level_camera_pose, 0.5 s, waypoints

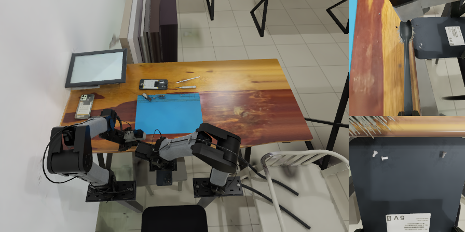R -56 892 272, 0 99 13, 100 -1 3, 73. L -169 843 360, 72 70 -1, -4 2 -100, 8. Camera 890, -1 85 52, 100 1 0
R486723318500599513600499503073 L458711340572570499496502400008

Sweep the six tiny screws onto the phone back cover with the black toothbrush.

R486723319500599515600500503067 L465714348570571497497499400001
